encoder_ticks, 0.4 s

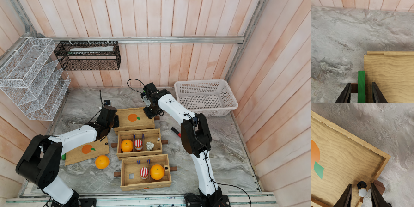R joints 29 127 112 -56 -2 -5, 444 -51 95, 27 20 -94, 57 -82 -1, 30. L joints -25 96 55 -3 -23 -21, 424 174 99, 76 6 -64, 8 -100 1, 30. Camera -119 -62 882, 63 -1 -77, -2 -100 0
2383,3491,3323,1416,2026,1989,30,1758,3138,2676,2019,1792,1811,30

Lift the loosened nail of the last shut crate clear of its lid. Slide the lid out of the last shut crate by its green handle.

2383,3491,3330,1408,2026,1989,14,1758,3138,2676,2019,1792,1811,14
